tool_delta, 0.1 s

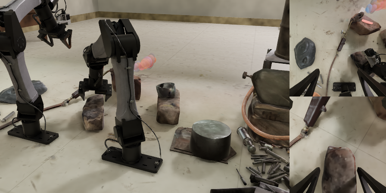R -220 473 1100, -16 91 39, 98 11 14, 92. L -371 250 1179, 17 88 43, 92 1 -39, 92. Camera 549, 0 39 92, 100 0 0

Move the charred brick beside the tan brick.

R493500525500498498501 L500500500
